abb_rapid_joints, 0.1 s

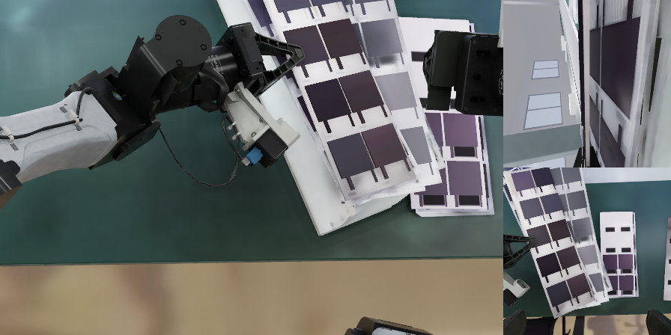R joints -13 76 99 -85 -6 -11, 270 -357 311, 46 -1 -89, -3 -100 0, 92. L joints -52 136 88 36 19 93, 355 -231 111, 31 -93 -20, -7 19 -98, 3. Camera -11 -6 1021, 25 -18 -95, -4 -98 17
T_ROB_R: MoveAbsJ [-13.4,76.4,98.6,-85.0,-5.7,-10.5], vmax, fine, tool0;
T_ROB_R: g_MoveTo 92.2;
T_ROB_L: MoveAbsJ [-51.8,136.1,87.6,36.2,19.2,93.3], vmax, fine, tool0;
T_ROB_L: g_MoveTo 2.7;

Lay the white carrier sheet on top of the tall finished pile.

T_ROB_L: MoveAbsJ [-51.9,136.0,87.3,36.1,19.1,93.7], vmax, fine, tool0;
T_ROB_L: g_MoveTo 14.2;
